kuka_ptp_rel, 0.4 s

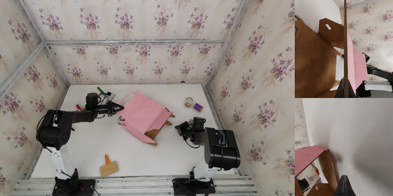R joints -9 92 24 19 -35 58, 330 -258 30, 63 48 -61, -48 -36 -80, 0. L joints -9 112 58 25 66 -50, 408 87 139, 21 -96 -20, -18 -24 95, 3. Camera -141 -57 885, 65 -1 -76, -1 -100 1

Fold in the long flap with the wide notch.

R: PTP_REL {A1 -0.02, A2 0.08, A3 -0.02, A4 0.07, A5 -0.06, A6 -0.04}
L: PTP_REL {A1 -0.12, A2 0.03, A3 -0.01, A4 0.19, A5 -0.09, A6 -0.16}
L: GRIP(0.0)
